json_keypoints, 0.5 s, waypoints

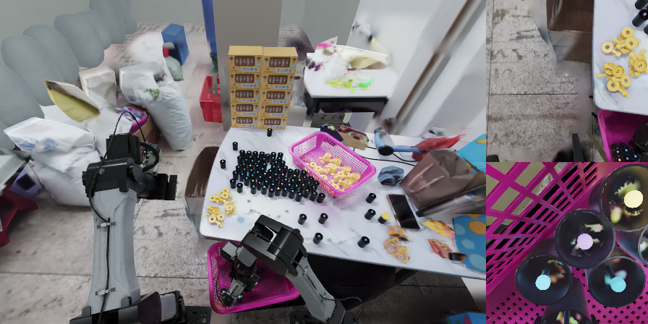R 136 31 -145, -18 9 -98, 52 85 -2, 27. L 276 276 318, 50 1 -87, 0 -100 0, 92. Camera -96 19 846, 68 2 -74, 3 -100 0
{"right": {"points": [157.7, 19.3, -27.8, 123.7, 10.5, -144.9, 148.4, 50.6, -145.7]}, "left": {"points": [215.9, 275.6, 421.6, 275.9, 220.1, 317.3, 275.6, 332.3, 317.8]}}

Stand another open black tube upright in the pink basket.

{"right": {"points": [149.8, 31.0, -28.4, 117.8, 27.9, -145.4, 137.5, 58.5, -146.0]}, "left": {"points": [215.9, 275.6, 421.7, 276.0, 220.1, 317.5, 275.7, 332.3, 318.0]}}
